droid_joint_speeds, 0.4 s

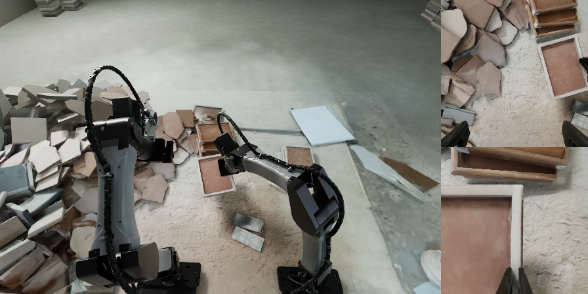R joints 40 111 85 -39 10 22, 374 40 105, 42 12 -90, 27 -96 -1, 8. L joints 12 78 99 -84 7 11, 276 268 318, 46 -3 -89, -1 -100 3, 93. Camera -101 43 824, 64 4 -77, 4 -100 -2

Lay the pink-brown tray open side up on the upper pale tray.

[-0.27, -0.15, -0.18, 0.06, -0.08, -0.17, 1.00, 0.00, 0.00, 0.00, 0.00, 0.00, 0.00, 0.00]
